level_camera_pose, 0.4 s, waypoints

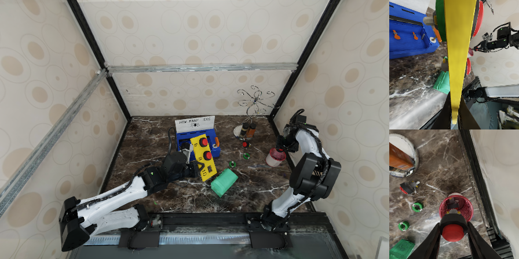R 482 729 479, 9 96 26, 94 0 -35, 44. L 25 641 327, 73 50 47, 67 -68 -31, 8. Camera 883, -1 76 65, 100 1 0
R621682370509596526594500465044 L506660332573550547567432469008

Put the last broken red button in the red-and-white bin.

R622684370510597523592500461031 L506660332573550547567432469000
